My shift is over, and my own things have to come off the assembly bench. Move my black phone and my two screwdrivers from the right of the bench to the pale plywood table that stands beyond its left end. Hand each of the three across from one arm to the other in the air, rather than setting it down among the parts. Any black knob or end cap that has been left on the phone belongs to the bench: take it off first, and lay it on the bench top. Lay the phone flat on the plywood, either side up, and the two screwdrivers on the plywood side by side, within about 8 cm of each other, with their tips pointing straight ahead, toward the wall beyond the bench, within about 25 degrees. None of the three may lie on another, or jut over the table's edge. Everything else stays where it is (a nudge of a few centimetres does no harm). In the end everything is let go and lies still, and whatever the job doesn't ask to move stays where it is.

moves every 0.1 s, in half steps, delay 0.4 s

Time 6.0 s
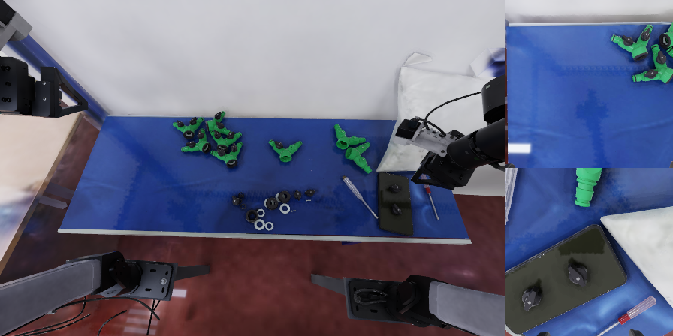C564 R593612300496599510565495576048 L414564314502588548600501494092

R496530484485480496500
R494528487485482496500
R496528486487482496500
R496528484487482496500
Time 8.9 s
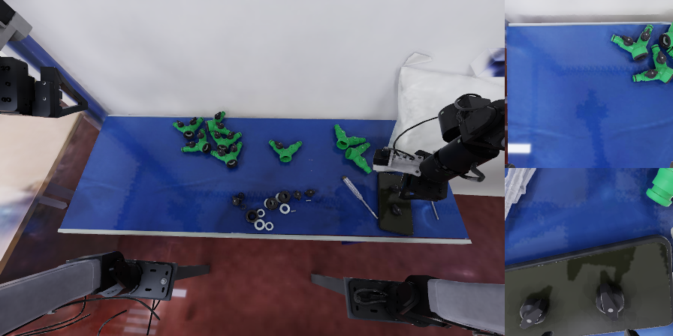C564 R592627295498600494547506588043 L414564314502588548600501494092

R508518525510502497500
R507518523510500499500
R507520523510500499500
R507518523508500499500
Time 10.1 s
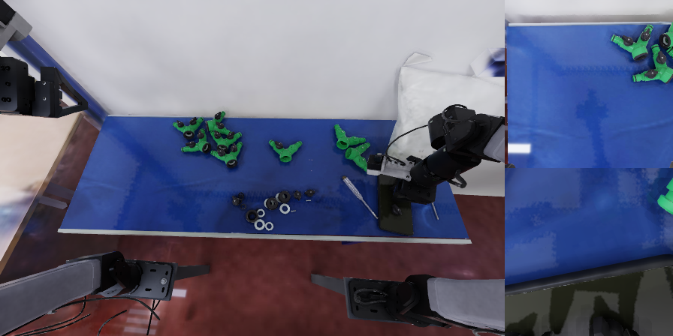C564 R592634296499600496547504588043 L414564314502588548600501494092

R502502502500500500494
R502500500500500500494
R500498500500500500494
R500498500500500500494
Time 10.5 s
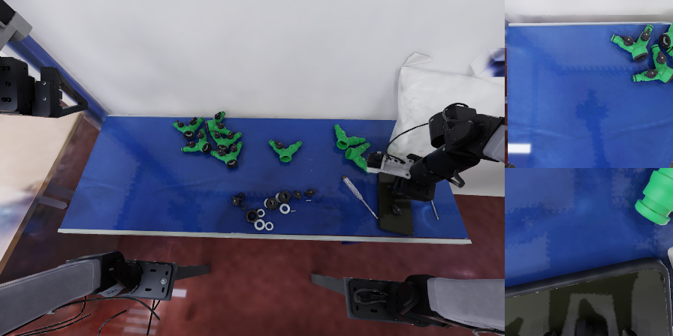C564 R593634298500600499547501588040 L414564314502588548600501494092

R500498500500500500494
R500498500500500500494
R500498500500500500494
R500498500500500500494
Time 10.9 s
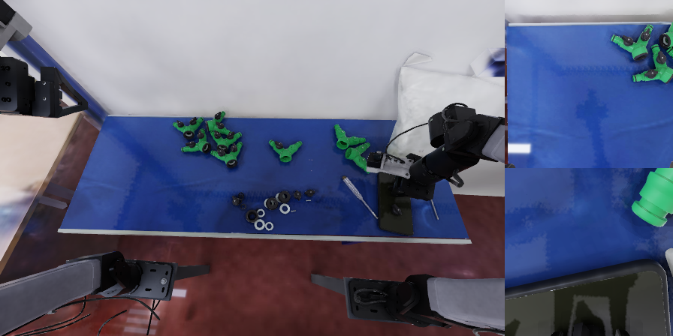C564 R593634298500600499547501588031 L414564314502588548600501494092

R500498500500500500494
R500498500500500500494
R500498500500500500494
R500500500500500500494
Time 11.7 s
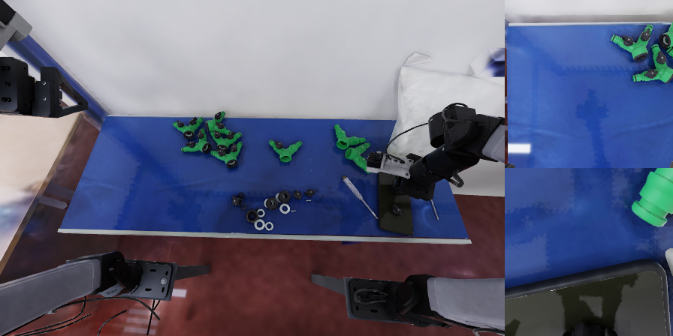C564 R593634298500600499547501588020 L414564314502588548600501494092

hold
hold
R500482500
R500466500
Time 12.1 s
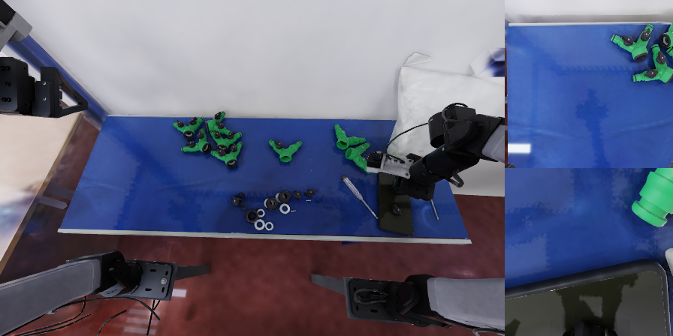C564 R593634298500600499547501588020 L414564314502588548600501494092

R492442497500506500500
R485422496500510500500
R458430488500516500500
R431450479500520500500
R413474470496522501500
R412488466496526501500
R416498459494528501500
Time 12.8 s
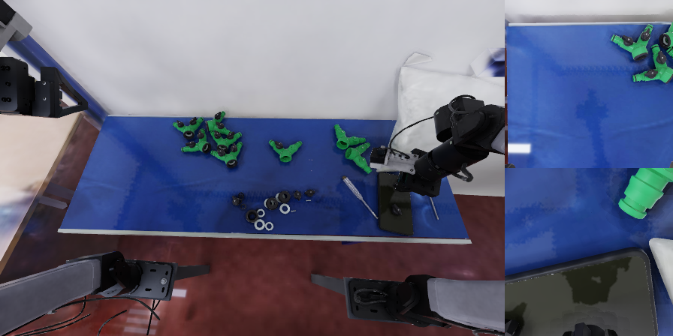C564 R592628299500600500548500588020 L414564314502588548600501494092

R420500459494530501500
R420498463496532501500
R420498465498532500500
R420500465498532500500
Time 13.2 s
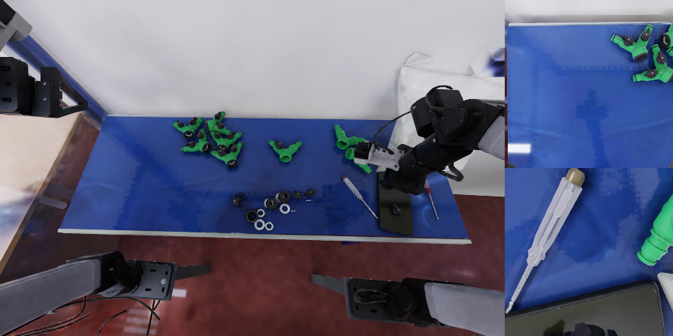C564 R577624297500600501551499586020 L414564314502588548600501494092

R421502467498532500500
R450502475498528500500
R461516477498526500500
R469528480498524500500
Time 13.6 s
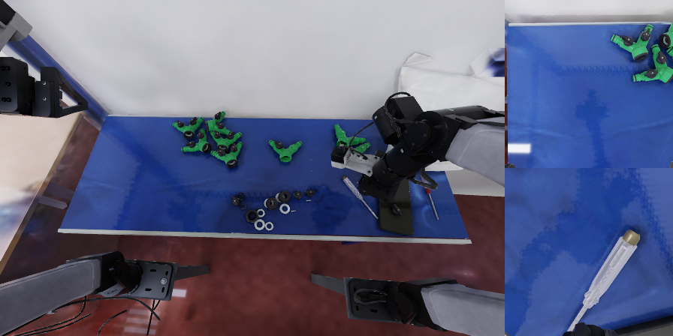C564 R565624294500600500557500582020 L414564314502588548600501494092

R465536483500520500500
R473528494502516502500
R482530502504514501500
R489532506504512501500
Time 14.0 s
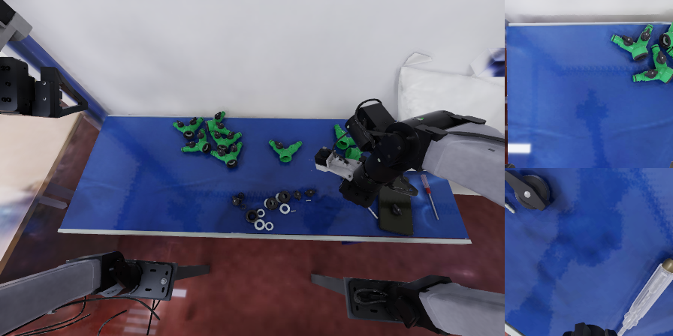C564 R556625291501600499563501577020 L414564314502588548600501494092

R490534503502510502500
R490530503502508502500
R491526505502506502500
R491524505502506502500
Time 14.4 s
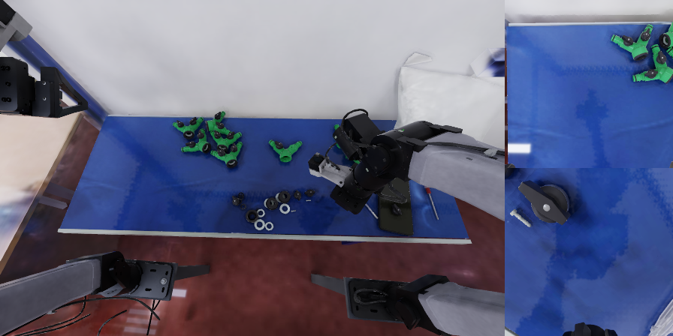C564 R553629289501600498567501575020 L414564314502588548600501494092

R490526503502506502500
R490526501502506502500
R490524499502506502500
R492520501502506502500
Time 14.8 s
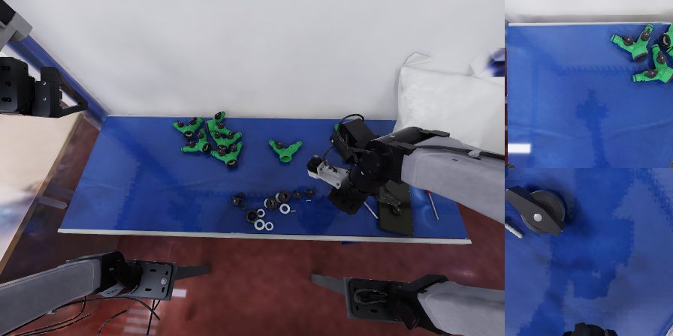C564 R552632289501600498568501574020 L414564314502588548600501494092

R492514501
R494512501
R494510501
R494510499
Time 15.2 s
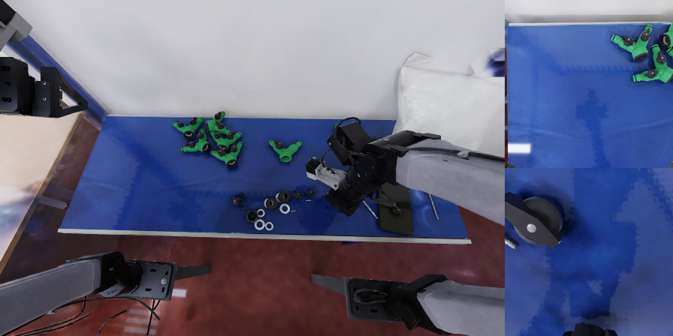C564 R552635289501600498568501573020 L414564314502588548600501494092

R494510499
R494508499
R496506499
hold
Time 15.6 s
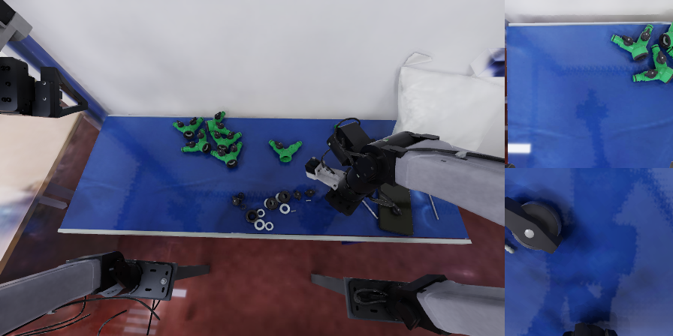C564 R552635289501600498568501573020 L414564314502588548600501494092

hold
hold
hold
R500500500500498500519
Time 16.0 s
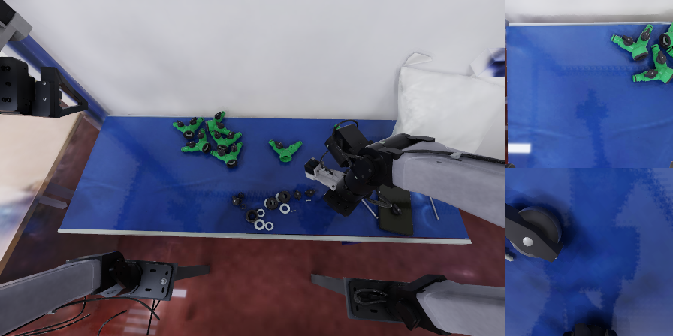C564 R551636289501600499570500572020 L414564314502588548600501494092

R500500500500498500519
R502500500500498500511
hold
hold
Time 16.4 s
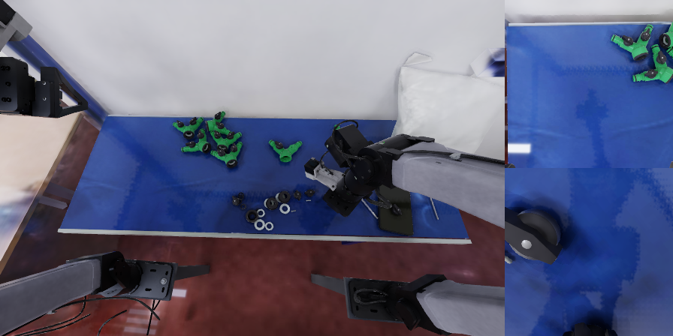C564 R551636289501600499570500571023 L414564314502588548600501494092

hold
R500482500
R500466500
R500440500500506500500
R500414502500510500500
R520406501502518502500
R541414492502524502500
R569442476498528498500
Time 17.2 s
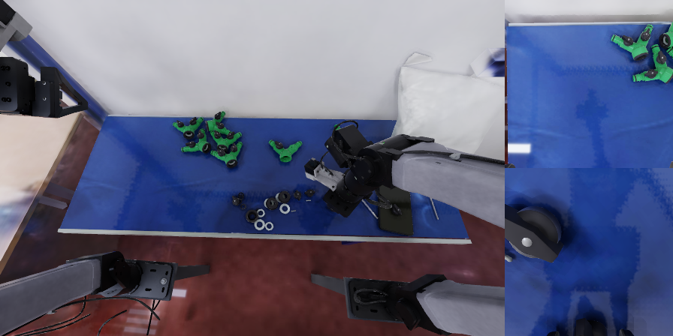C564 R551636289501600498570501571037 L414564314502588548600501494092

R583460474496528499500
R585474474496524499500
R585484470494520499500
R584490466494516499500
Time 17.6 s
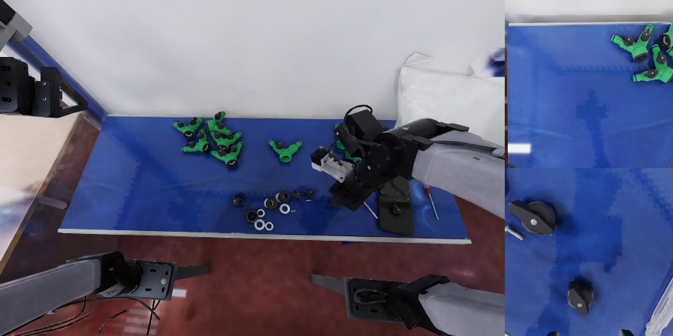C564 R554626290500600501574500567037 L414564314502588548600501494092

R582492466496514499500
R555490472496506501500
R549490473496502501500
R545490478496502501500
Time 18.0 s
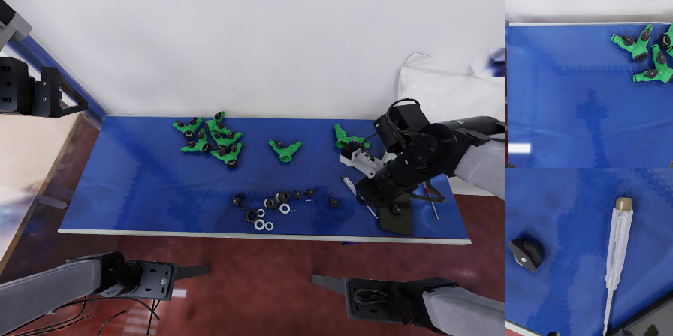C564 R567623289500600501585499553037 L414564314502588548600501494092

R549490475496506501500
R533490477
R525490476498500500505
R523490477498500500505
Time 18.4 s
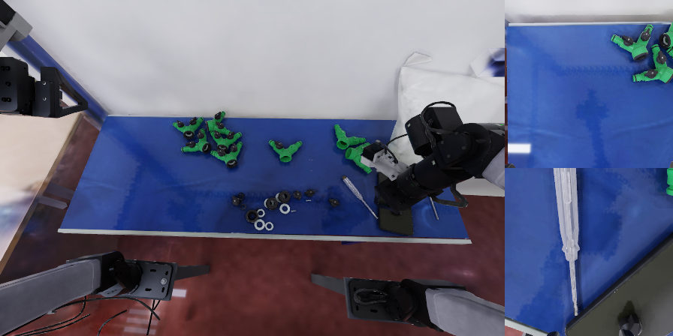C564 R577623288500600500589500547037 L414564314502588548600501494092

R525488478
R524488481498502500500
R520490481
R520490481498502500500
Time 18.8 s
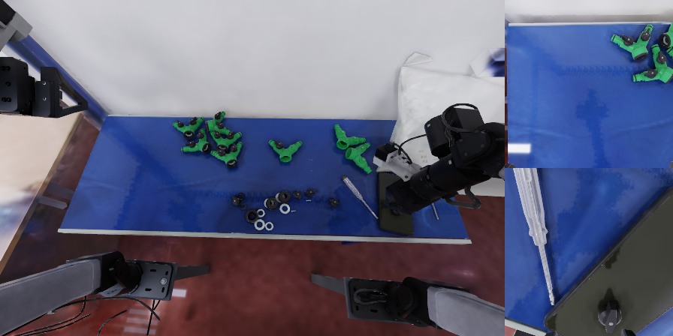C564 R583624287500600500590500543040 L414564314502588548600501494092

R520490481
R516490484498502500500
R510490484
R504490485
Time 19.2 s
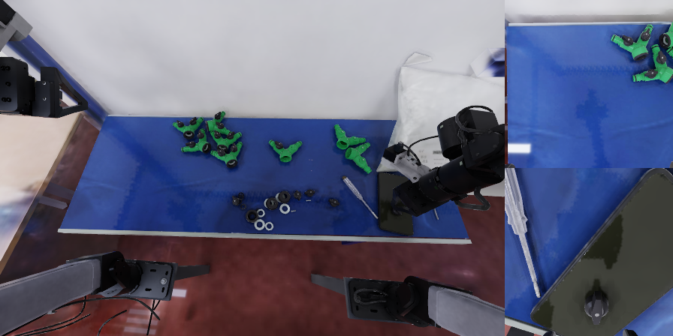C564 R587624286500600500591500541042 L414564314502588548600501494092

R502490486
R502490486
R502490486
R502490486
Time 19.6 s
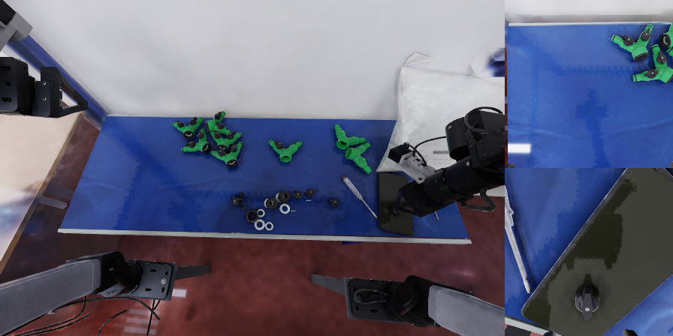C564 R589624285500600500592500540042 L414564314502588548600501494092

R501492490
R499496494
hold
hold
hold
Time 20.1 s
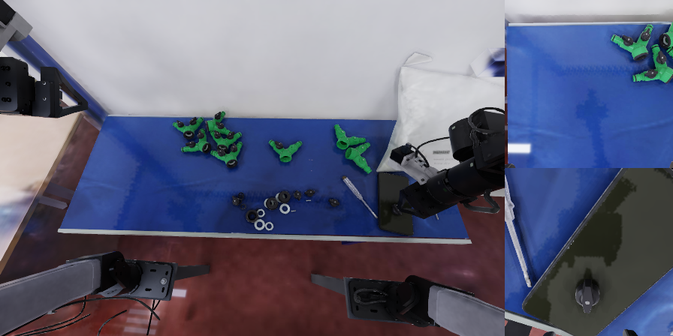C564 R589623284500600500592500540042 L414564314502588548600501494092

hold
hold
R502518502
R502532502
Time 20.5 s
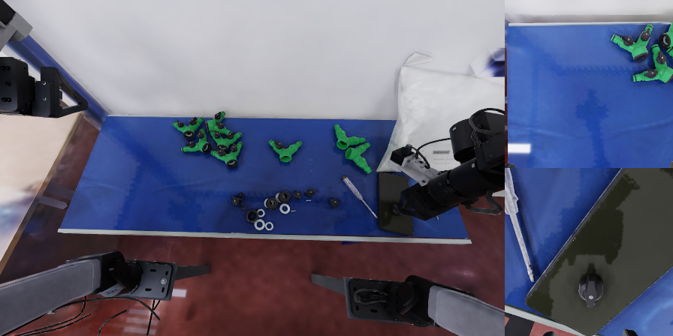C564 R589622283500600499592501540042 L414564314502588548600501494092

R502544502
R503544510
R506540517
R507538519
R506536517
R504534516
R504528516
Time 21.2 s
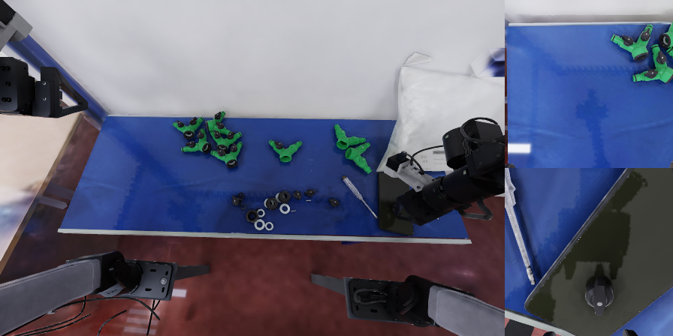C564 R588627281499600497592502540042 L414564314502588548600501494092

R504528514
R504528514
R504526512
R504522512
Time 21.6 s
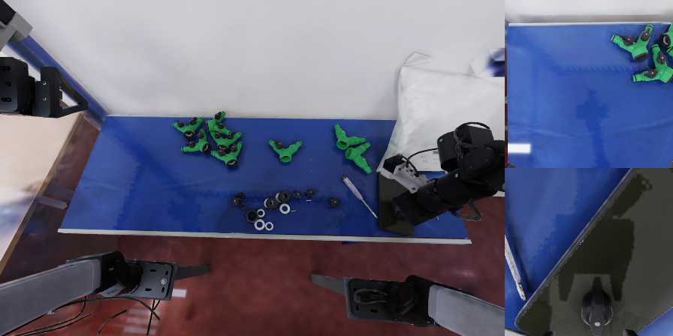C564 R588630282500600498592501540042 L414564314502588548600501494092

R504516512
R503516510
R503516508
R503516508
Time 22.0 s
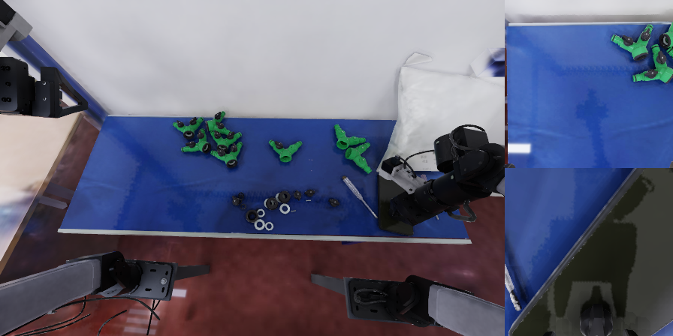C564 R589632282500600498592501540042 L414564314502588548600501494092

R503512506500500500495
R503506506502500500495
R503502504502500500494
R500500502500500500494
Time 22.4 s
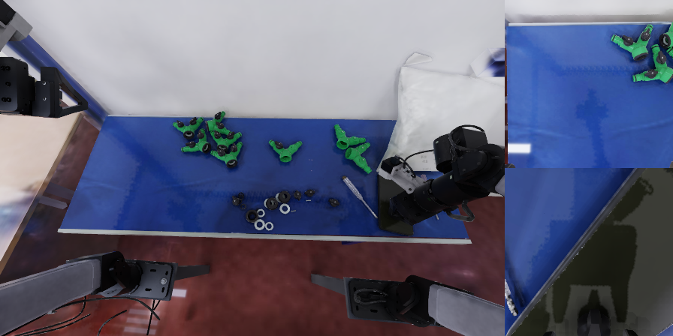C564 R589633283500600499592501540042 L414564314502588548600501494092

R500500500500500500494
R500500498500500500494
R500500500500500500494
R500500498500500500494
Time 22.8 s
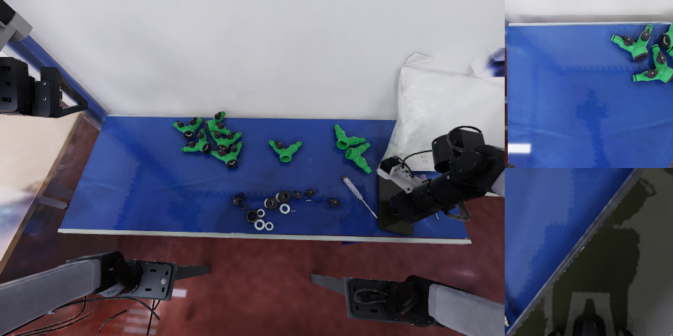C564 R589634283500600499592500540035 L414564314502588548600501494092

R500500498500500500494
R500500498500500500494
R500500500500500500494
R500498500500500500494
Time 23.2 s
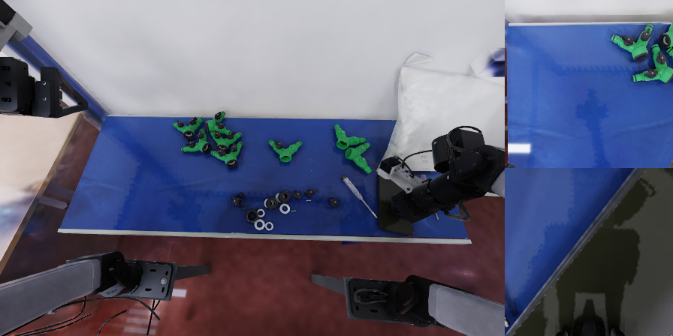C564 R589634283500600499592500540027 L414564314502588548600501494092

R500498500500500500494
R500498500500500500495
R500498500500500500495
R500498500500500500507
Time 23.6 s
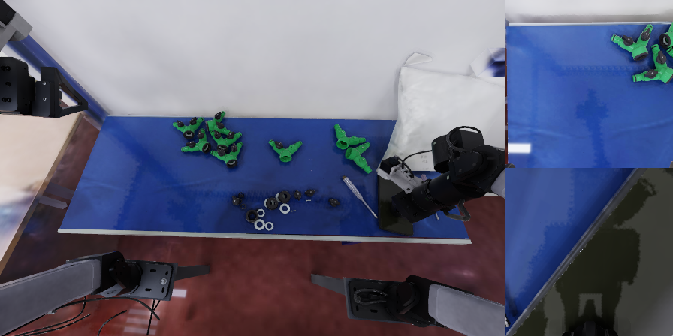C564 R589634283500600499592500540020 L414564314502588548600501494092

hold
hold
hold
R500482500
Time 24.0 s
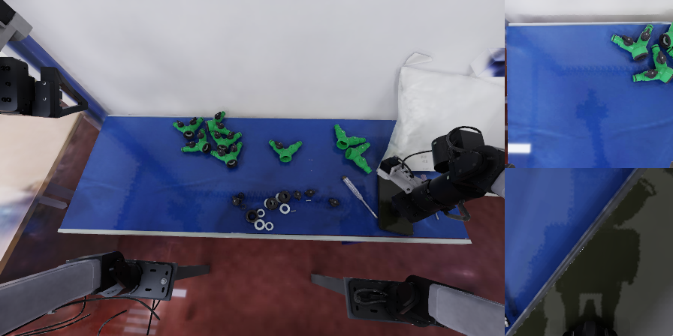C564 R589634283500600499592500540020 L414564314502588548600501494092

R500466500
R492444499
R486422502502498500500
R460432500502496500500
R434452493
R415476484494498501500
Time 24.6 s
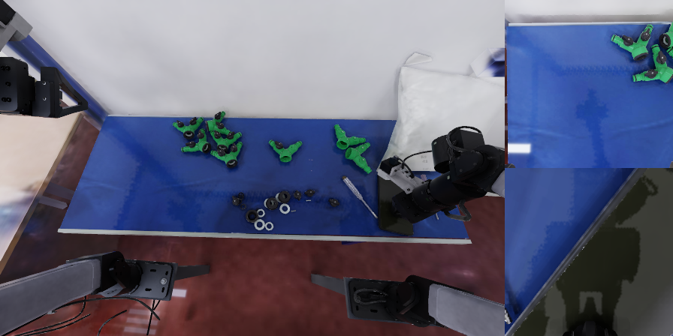C564 R589633283500600498592501540020 L414564314502588548600501494092

R415486485494504501500
R420492489496508501500
R422496491498510500500
R448496491498512500500
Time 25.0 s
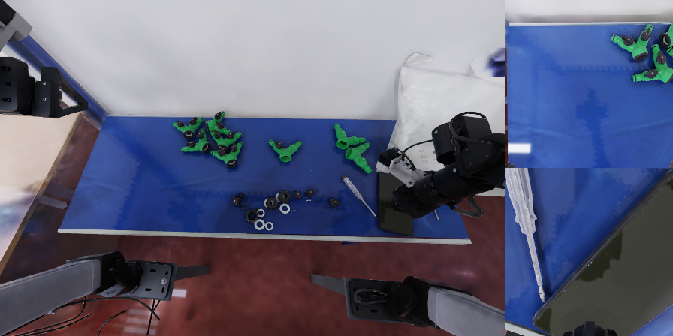C564 R583625284500600501589499546020 L414564314502588548600501494092

R458512492498512500500
R465524495498512500500
R461532495498508500500
R471528498500508500500
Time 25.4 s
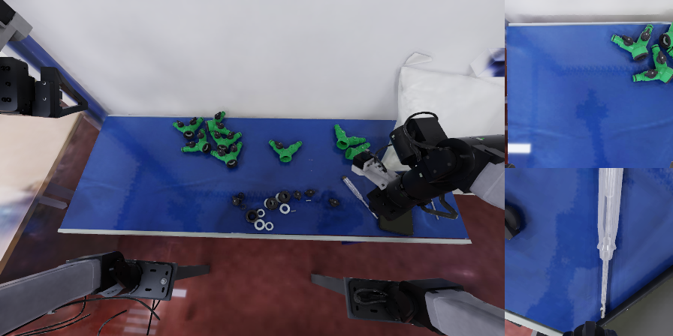C564 R568625283500600500587500550020 L414564314502588548600501494092

R482528504502508502500
R489526508502508502500
R489530506502506502500
R489524506
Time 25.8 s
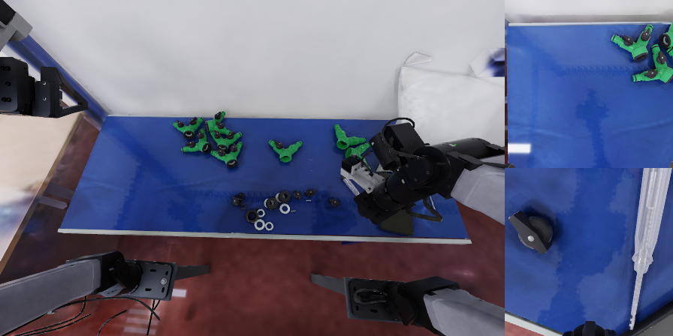C564 R564628282501600498587500548020 L414564314502588548600501494092

R489522506
R489520506
R488524504
R490518501
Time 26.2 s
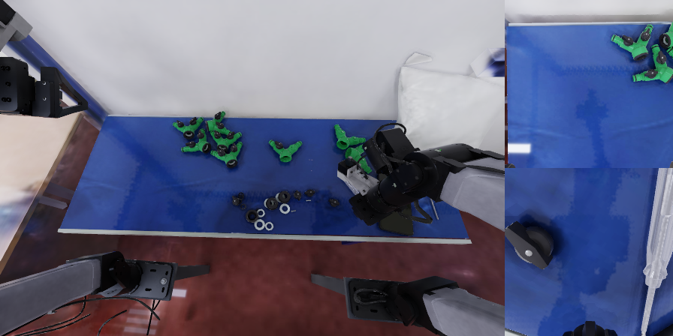C564 R564631282501600498588500547020 L414564314502588548600501494092

R490516503
R490516503
R490514501
R492512501
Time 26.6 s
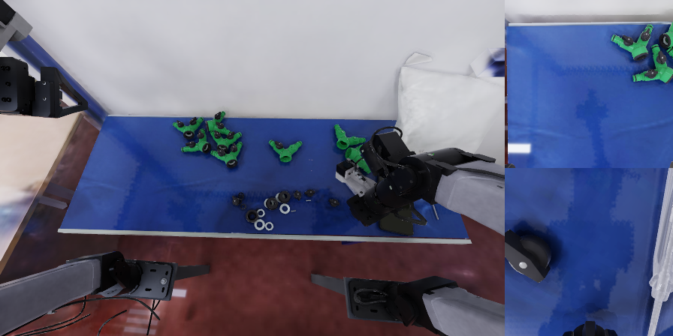C564 R563634282500600499588500547020 L414564314502588548600501494092

R490508501
R492508501
R492508499
R492508499
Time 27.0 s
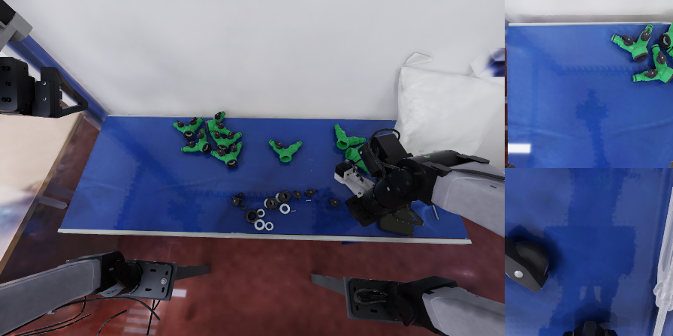C564 R563635282500600499588500547020 L414564314502588548600501494092

R494506499
R496502501
hold
hold
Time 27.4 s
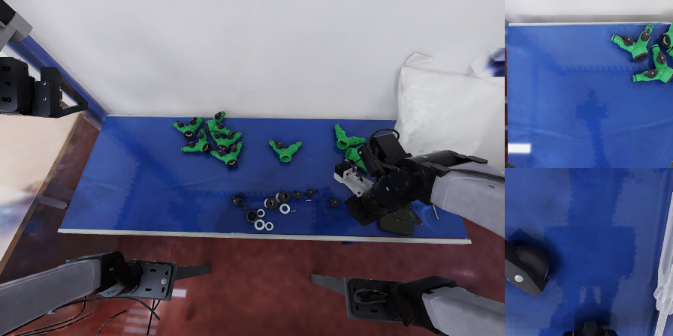C564 R563635282500600499589500546020 L414564314502588548600501494092

hold
R500500500500500500519
R500500500500500500519
R500500500500500500511
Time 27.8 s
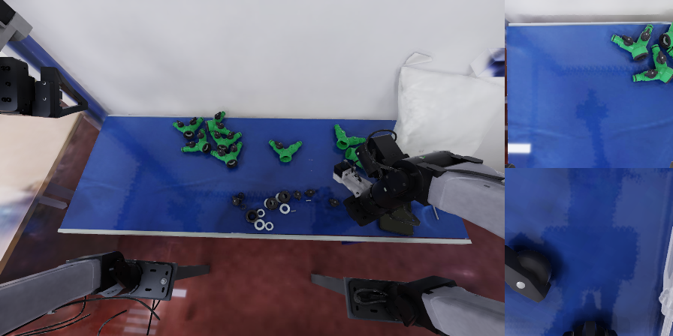C564 R562636282500600499589500545020 L414564314502588548600501494092

hold
hold
hold
R500486500
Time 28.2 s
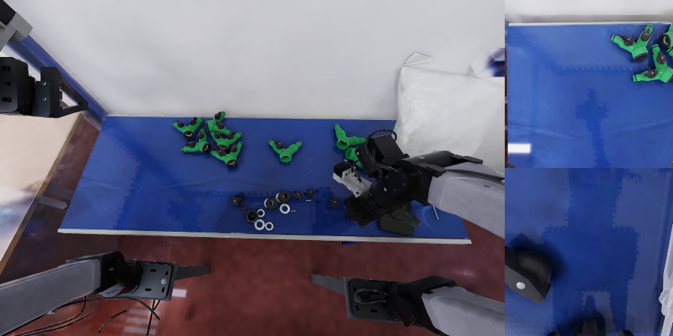C564 R562636282500600499589500545037 L414564314502588548600501494092

R500470500
R500446500
R500422500500498500500
R504414518502496500500
R510420527
R517450534496494499500
R523474533494492499500
R524492531492492499500
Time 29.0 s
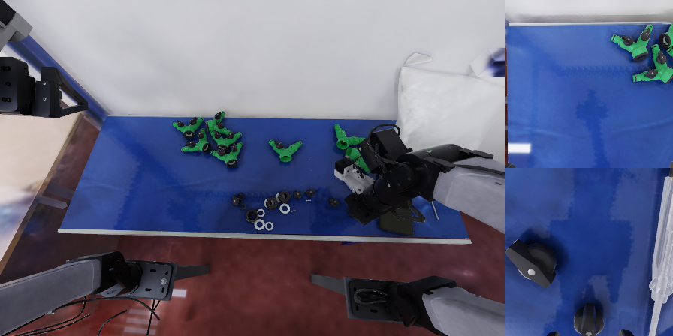C564 R562631284500600500589500545037 L414564314502588548600501494092

R517490518494492499500
R513486522498492500500
R511486523500492500500
R513488524498494500500
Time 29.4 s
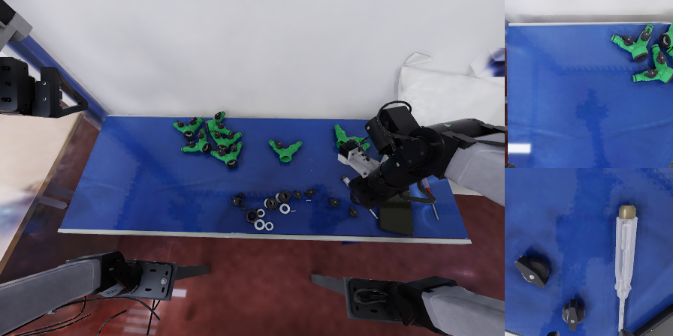C564 R563625290500600501589500545037 L414564314502588548600501494092

R513490522
R511488525
R511488525
R510488525
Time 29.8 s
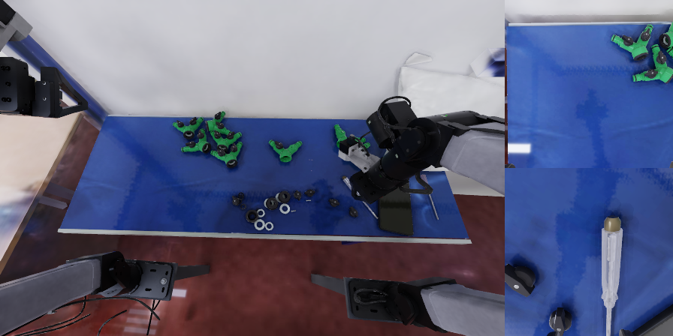C564 R564626293500600499588500547037 L414564314502588548600501494092

R509486521
R508486517
R508484515
R508484513
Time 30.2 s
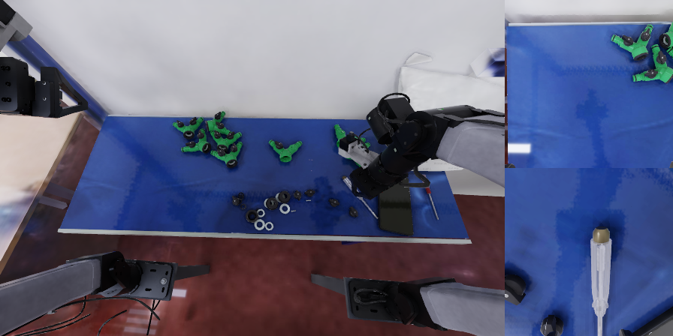C564 R565626296500600498588501547037 L414564314502588548600501494092

R506486513
R506486513
R505488507
R504494499
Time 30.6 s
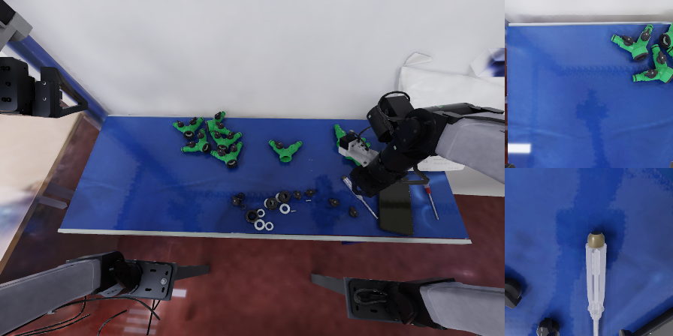C564 R566626297500600498588501547037 L414564314502588548600501494092

R501498494
R501500492
R499500494
hold
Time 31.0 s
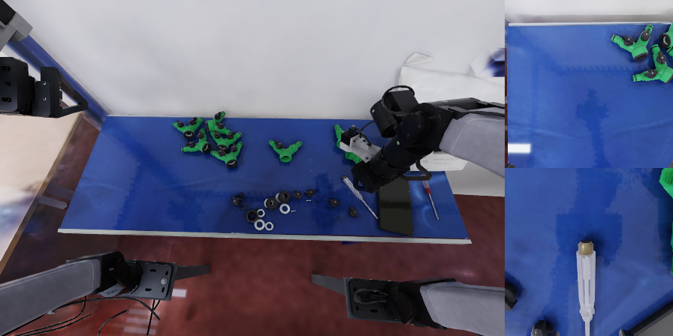C564 R566625299500600500588500548037 L414564314502588548600501494092

hold
hold
hold
R500518500
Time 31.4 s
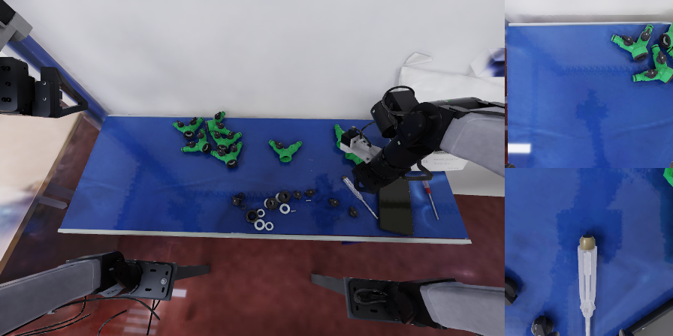C564 R567625298500600499587500549037 L414564314502588548600501494092

R500534498
R500544498
R500550498
R498546502
R499540506506500501500
R499536508506500501500
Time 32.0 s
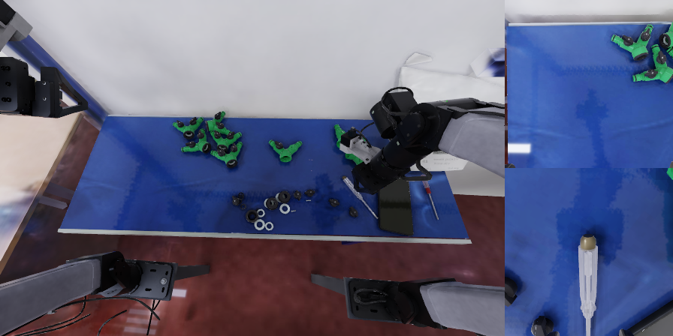C564 R567626298500600498587501549037 L414564314502588548600501494092

R499534506506500501500
R499528506
R499528504
R499530504
